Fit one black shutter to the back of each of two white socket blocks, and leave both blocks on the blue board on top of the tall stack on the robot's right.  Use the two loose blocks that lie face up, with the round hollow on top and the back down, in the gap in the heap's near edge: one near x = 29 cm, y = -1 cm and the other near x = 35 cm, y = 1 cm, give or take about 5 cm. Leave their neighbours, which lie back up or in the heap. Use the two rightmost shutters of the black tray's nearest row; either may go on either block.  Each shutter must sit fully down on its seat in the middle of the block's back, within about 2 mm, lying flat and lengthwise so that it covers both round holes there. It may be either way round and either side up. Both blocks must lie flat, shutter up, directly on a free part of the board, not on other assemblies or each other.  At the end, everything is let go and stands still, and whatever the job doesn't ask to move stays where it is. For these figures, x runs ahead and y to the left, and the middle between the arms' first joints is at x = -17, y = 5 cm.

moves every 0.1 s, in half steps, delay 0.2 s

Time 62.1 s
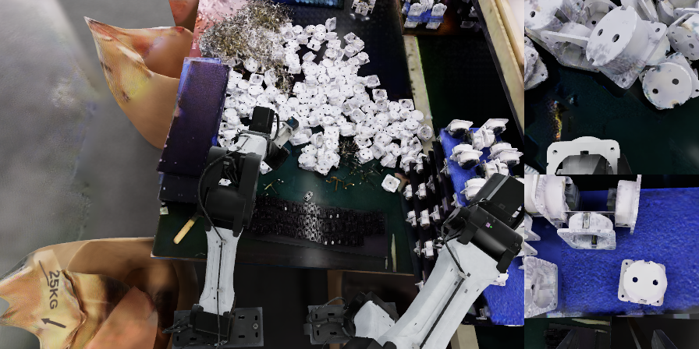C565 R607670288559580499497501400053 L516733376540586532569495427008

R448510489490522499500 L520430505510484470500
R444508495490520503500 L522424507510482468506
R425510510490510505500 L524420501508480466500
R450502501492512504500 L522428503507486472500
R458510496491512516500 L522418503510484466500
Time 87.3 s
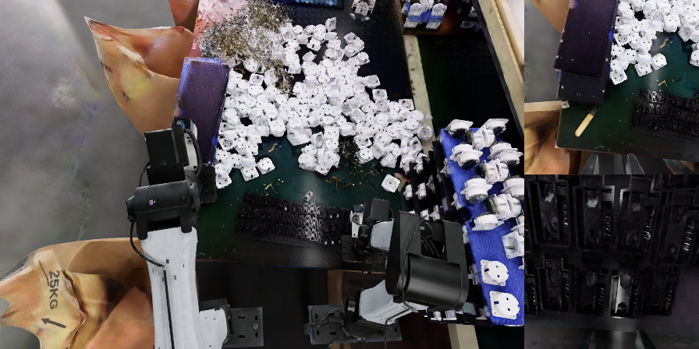C565 R565744303500600508600500495031 L467660325499583555600500502022

R505500512
R505498512
R503500510
R504500506
hold
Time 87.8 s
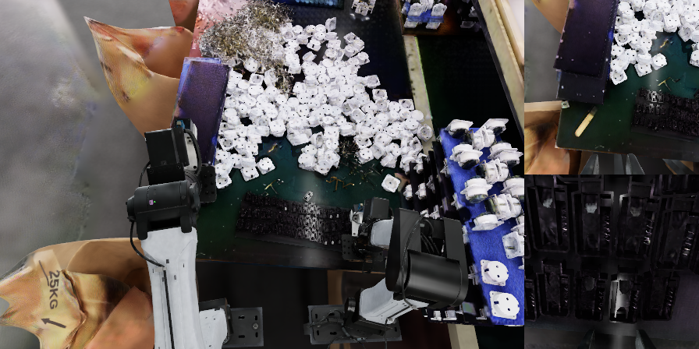C565 R565744304500600508600500495031 L467660325499583555600500502022

hold
R502502502498502500500
hold
hold
hold
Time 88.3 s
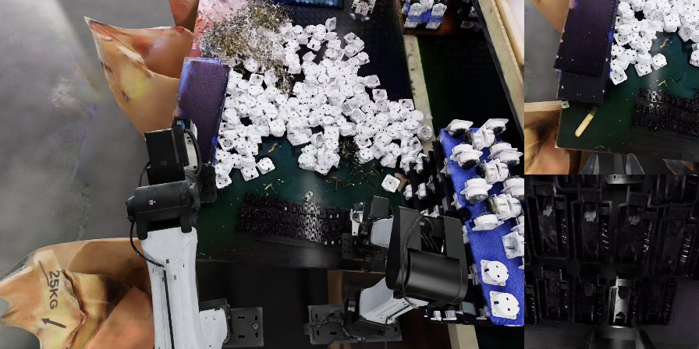C565 R565744305500600508600500495031 L467660325499583555600500502022

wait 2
R500504498
R500506498496500502500
R500506498
R498506498
R498506496
R498504496
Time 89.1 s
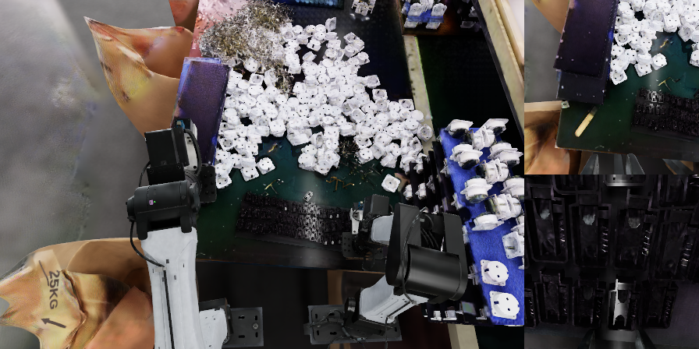C565 R565744305500600506600501495031 L467660325499583555600500502022

R500504496
R498506496
R500504496
R500504496
R500500496
R500496496
R502496502
R502496506
R501496510
R501496510
R502498508
R502500508
R501500510
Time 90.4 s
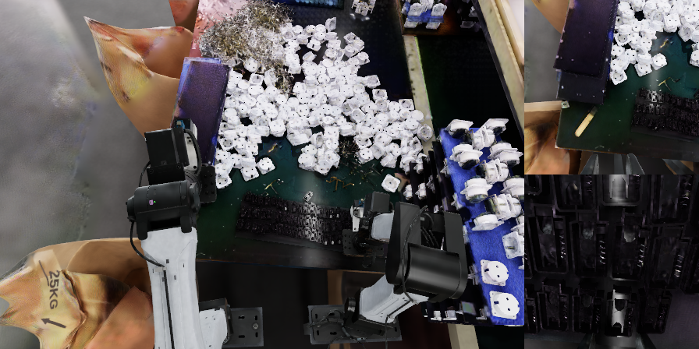C565 R565744307500600506600500495031 L467660325499583555600500502022

R503498514
R503498514
R503498514
R502498508504500498495
R502498506504500498495
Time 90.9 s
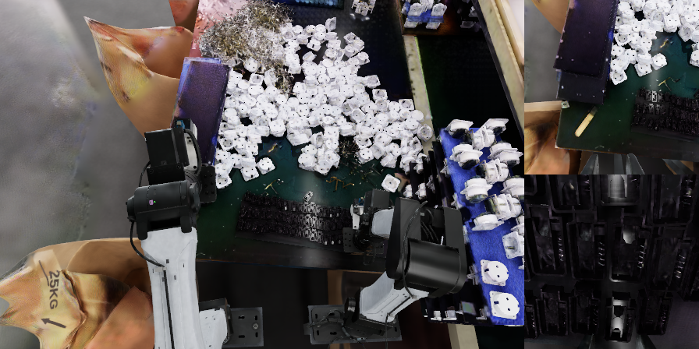C565 R566744308499600504600501495031 L467660325499583555600500502022

R502498506504500500492
R500498504502500500492
R500498504502500500492
R500498502502500500492
R500498502500500500492
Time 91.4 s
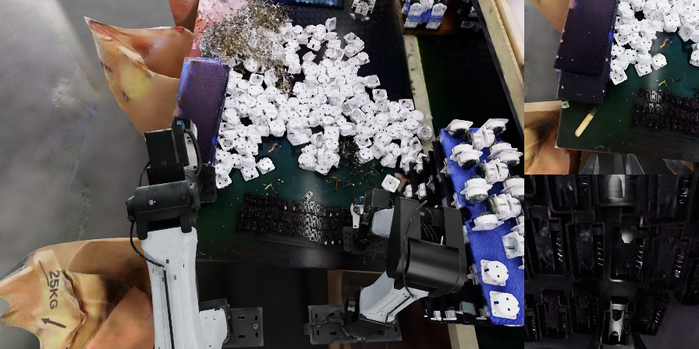C565 R566744308500600505600501495019 L467660325499583555600500502022

R500498500500500500494
R500498500500500500495
R500498500500500500495
R500498500500500500506
hold
hold
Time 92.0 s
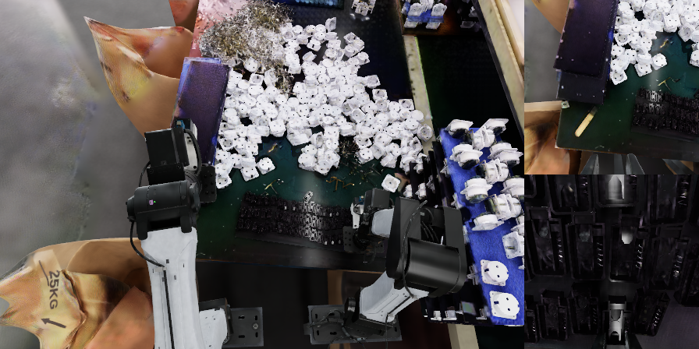C565 R566744309500600506600501495015 L467660325499583555600500502022

hold
R500486498
R500474494
R500464492
R501462488
R505450480496502500500
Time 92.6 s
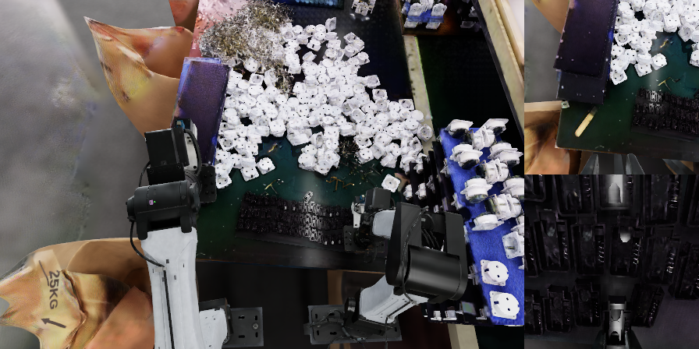C565 R566742309500600507600500495015 L467660325499583555600500502022

R507438476
R516412471498502500500
R520396465498502500500
R522384459496502500500
R518380455492500502500
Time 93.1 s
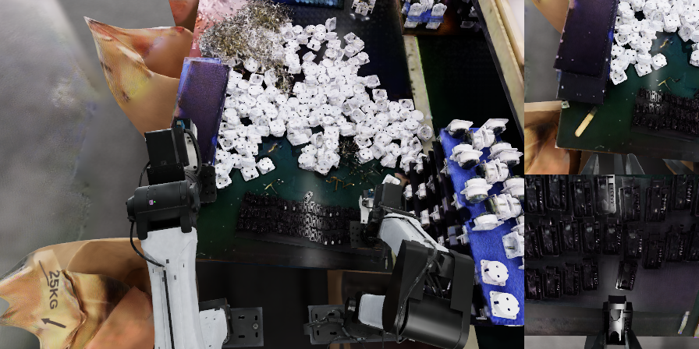C565 R567730309501599512600499493015 L467660325499583555600500502022

R521384451490500501500
R525386449490498501500
R529392441490498501500
R533392438492496500500
R536398428494496498500
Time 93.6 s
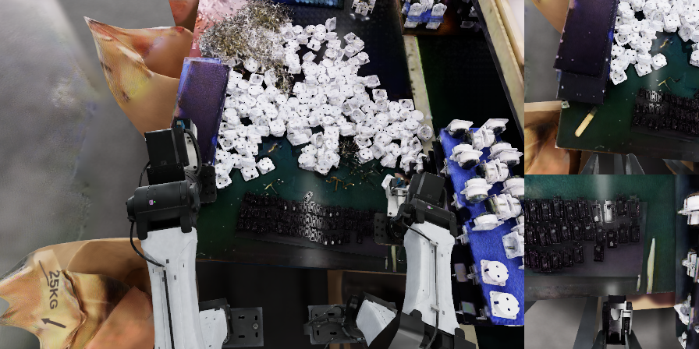C565 R576701306507598519599495487015 L467660325499583555600500502022

R536402424494494494500
R540406424496492492500
R546410430496490492500
R551428443494490496500
R552446455492486502500
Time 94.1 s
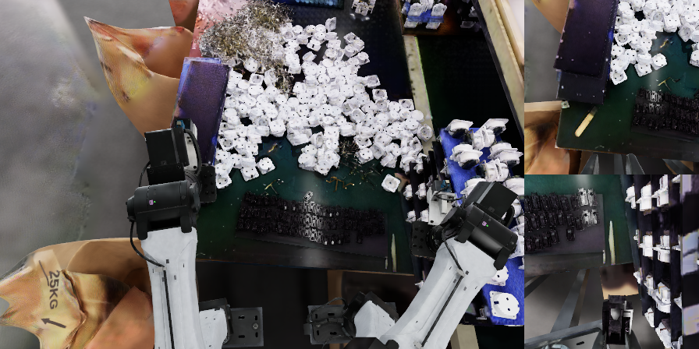C565 R588678293516597520597488481015 L467660325499583555600500502022

R550464466492486506500
R558484471489486511500
R565498473489486515500
R565504475489488515500
R545504486493488512500
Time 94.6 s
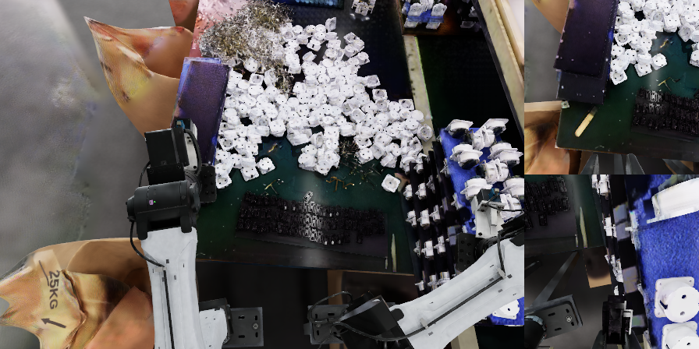C565 R601668284517597515597486480015 L467660325499583555600500502022

R535506490495488510500
R531506490495492510500
R535508488495494510500
R532512492495494512500
R524510491495496510500
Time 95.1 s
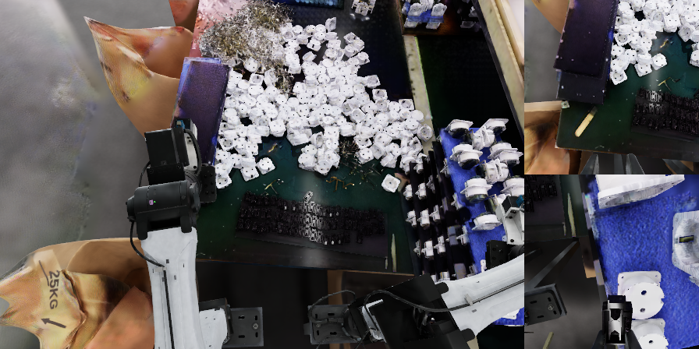C565 R612668280511599510598491483015 L467660325499583555600500502022

R518508491496496508500
R512510491498496506500
R513512489498496506500
R515514489498498506500
R516516491498498504500
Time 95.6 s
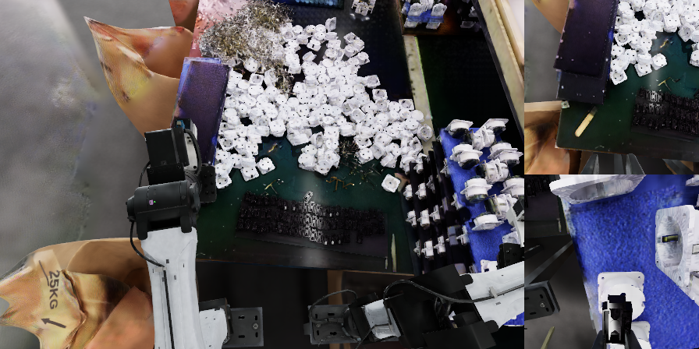C565 R616669278508599509598493484015 L467660325499583555600500502022

R516512493
R512508495
R510508497
R508508498
R508508498
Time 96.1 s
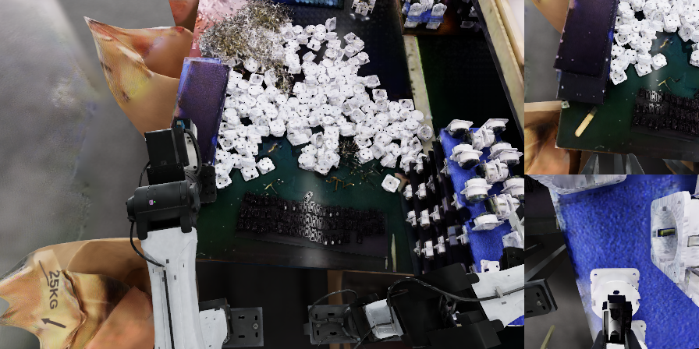C565 R617670277507599508599494484015 L467660325499583555600500502022

R508508498
R508508498
R504504498
hold
hold
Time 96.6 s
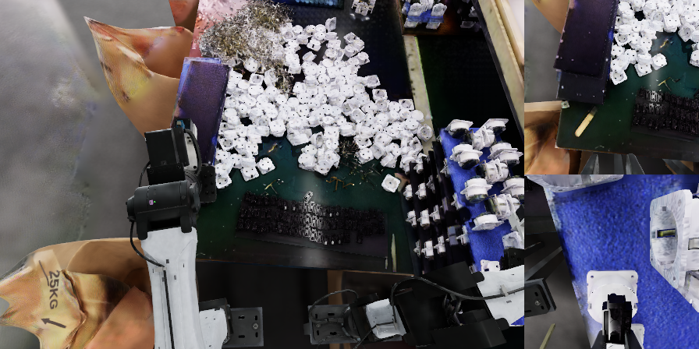C565 R618671277506599508599495485015 L467660325499583555600500502022

hold
R496502496500500502500
R494506492498502504500
R491508490498504504500
R488510491498504506500
R488512493498502506500
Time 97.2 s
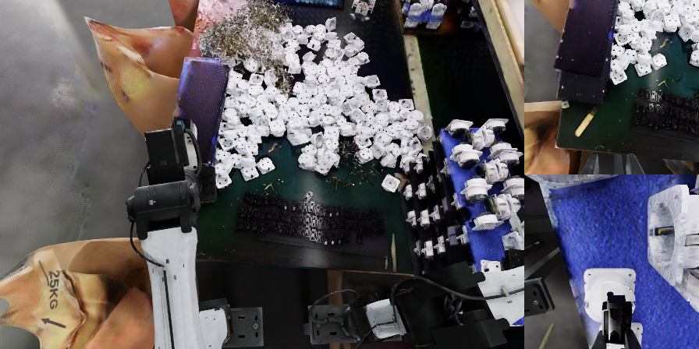C565 R619672276506599508599495485015 L467660325499583555600500502022

R488514495500502508500
R488514495500502508500
R488512497500502506500
R488512499500500506500
R488510499500500506500
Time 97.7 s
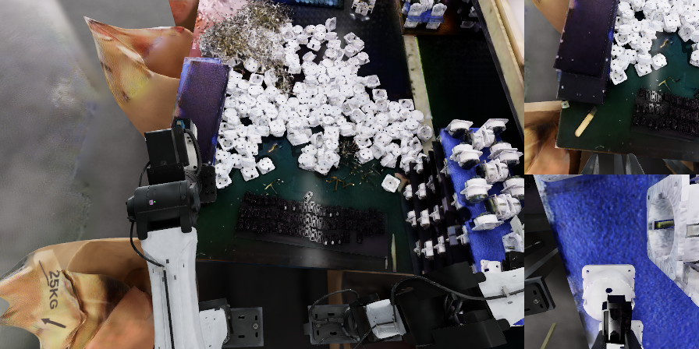C565 R619672275506600507599496483015 L467660325499583555600500502022

R490508501
R492506502
R494504502
R494502502
R496502502
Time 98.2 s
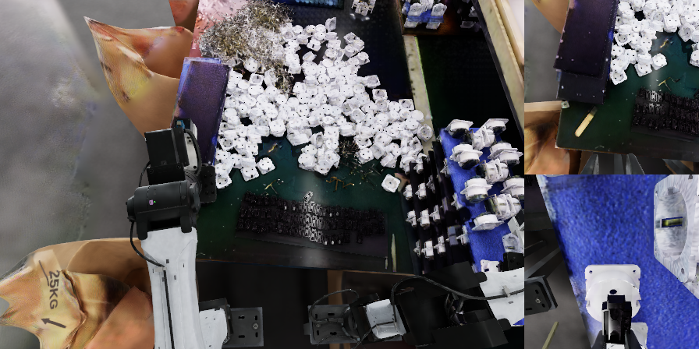C565 R618673275504600507599497483015 L467660325499583555600500502022

R496500502
hold
hold
hold
hold
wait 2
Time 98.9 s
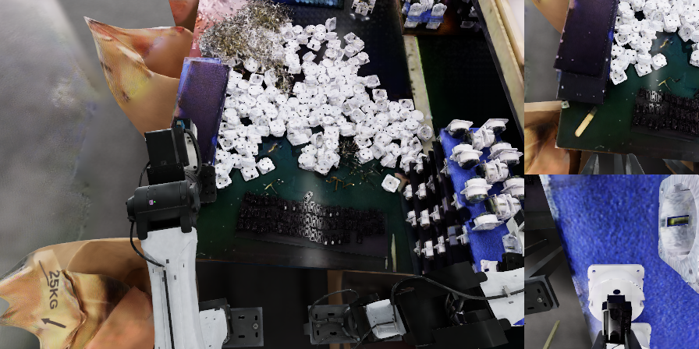C565 R617674275503600507599498483015 L467660325499583555600500502022

R500502502
R498504502500500502500
R498506502
R500508500498500504500
R500510500
R500512500498500506500
R500512500
R500514500
R500514500498500506500
R498514500498500506500
R500510500
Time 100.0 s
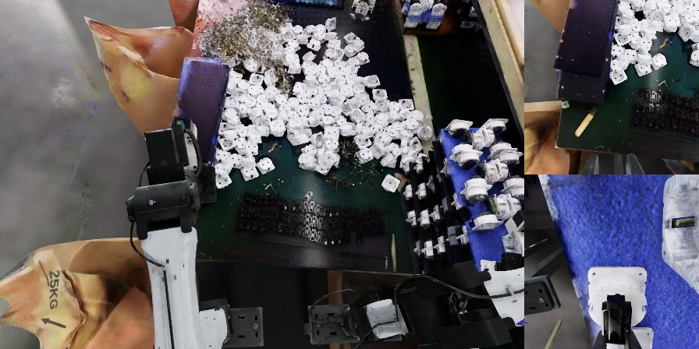C565 R617675275501600507599500483015 L467660325499583555600500502022

R500508500
R500506500
R500506500
R500506500
hold
hold
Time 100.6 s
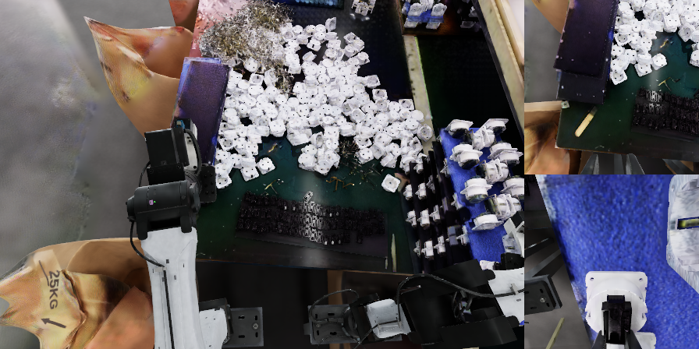C565 R617676275499600506599502483015 L467660325499583555600500502022

hold
R500502500500500502521
R500502500500500502521
R500500500500500500513
R506500500
R506500500
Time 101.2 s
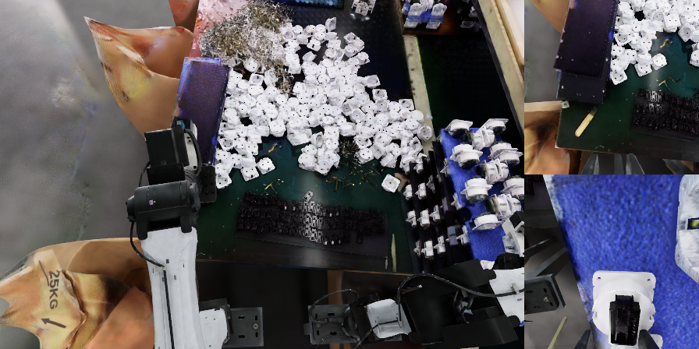C565 R616676275497600506599504483034 L467660325499583555600500502022

R506500500
R506494500
R506488500
R506480500
R506470500
R490462505502498494500
R469456510504498492500
R441458521509498486500
R420456528513498479500
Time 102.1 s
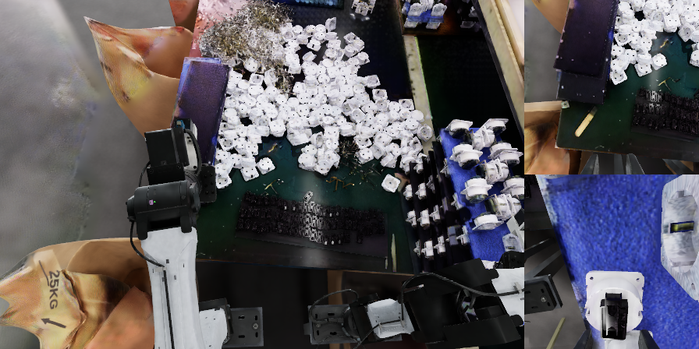C565 R618674276498600506599503484035 L467660325499583555600500502022

R414464530515498479500
R420476536517500481500
R428490542517502483500
R427500548517502485500
R452496536515504489500
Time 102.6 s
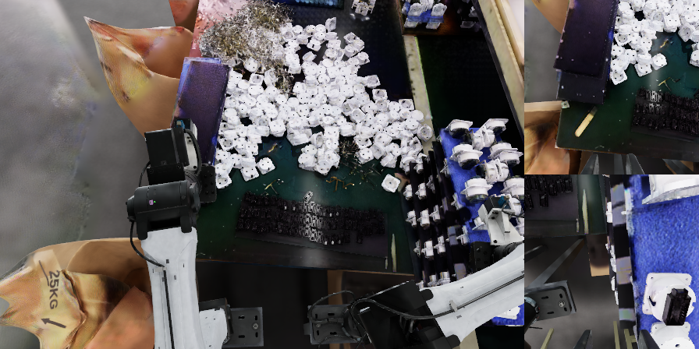C565 R603670281509599512599492488035 L467660325499583555600500502022

R462508530512508493500
R463528528508508498500
R450544536504504500500
R467524524504506496500
R479524527506510496500
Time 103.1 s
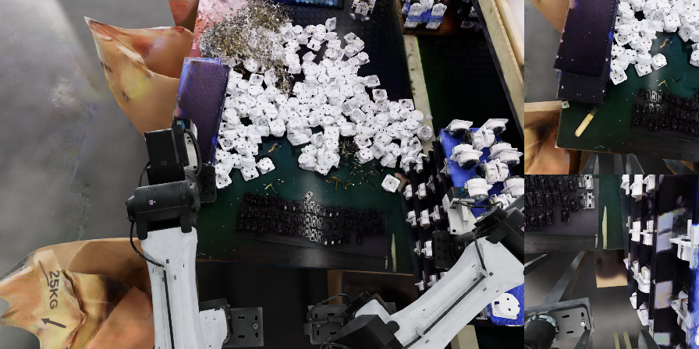C565 R590675288510598516599491491035 L467660325499583555600500502022

R480534533506510498500
R470550541502506502500
R480532533504506500500
R488532535506508500500
R488542539506508498500
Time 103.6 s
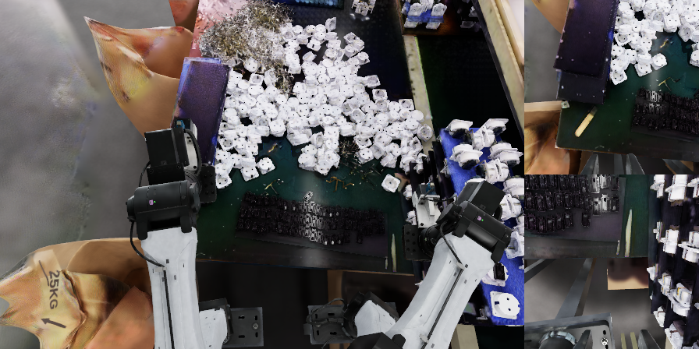C565 R581685294505599514600496492035 L467660325499583555600500502022

R478558543504504502500
R486540535
R494540536508506498500
R492546538510504497500
R484564537506500498500
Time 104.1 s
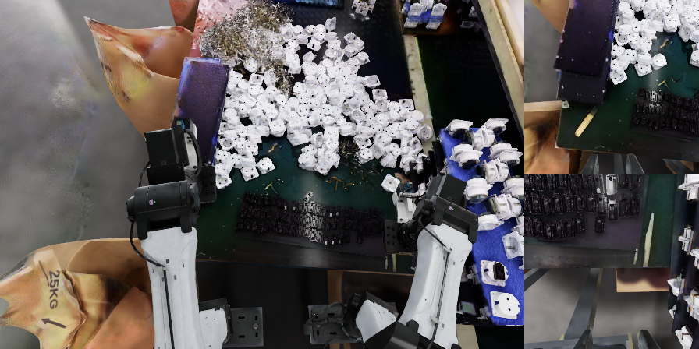C565 R576696298502599510600499492035 L467660325499583555600500502022

R490544532506502496500
R498544536510502495500
R500550538512504495500
R496568536510502497500
R500548532510502497500
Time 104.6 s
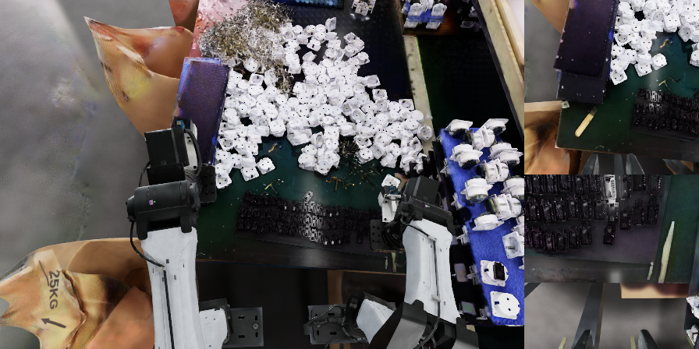C565 R572709302500600510600500493035 L467660325499583555600500502022

R506544540512500495495
R508550548514500493495
R504566548510498495500
R504546540510500495500
R510536543514502493500
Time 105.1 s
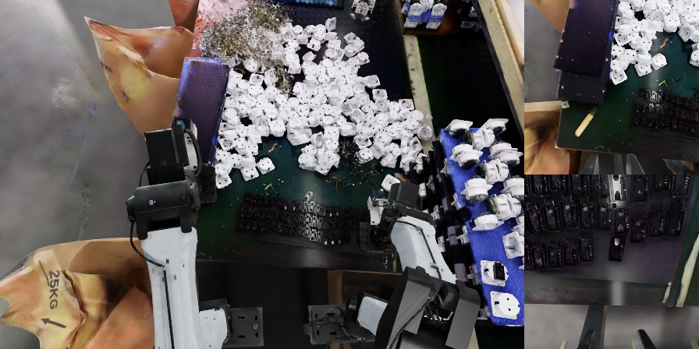C565 R570721305500600509600501493031 L467660325499583555600500502022

R512532541516502493500
R508538532512500495500
R509534526510500495500
R509520528512500495500
R511514529512500495500
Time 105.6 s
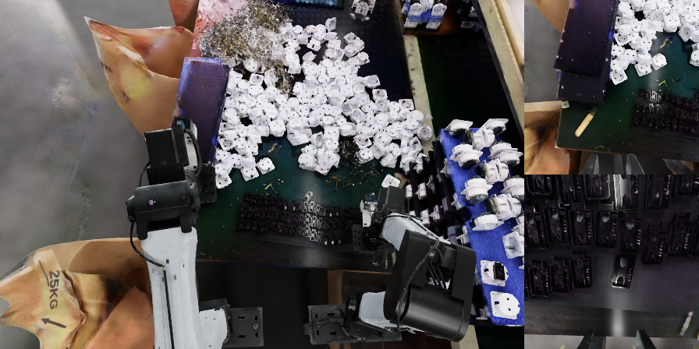C565 R569733307499600508600501493031 L467660325499583555600500502022

R509512524510500495500
R507512520508500496500
R507512516506500496500
R507512516506500496500
R507512514506500496500
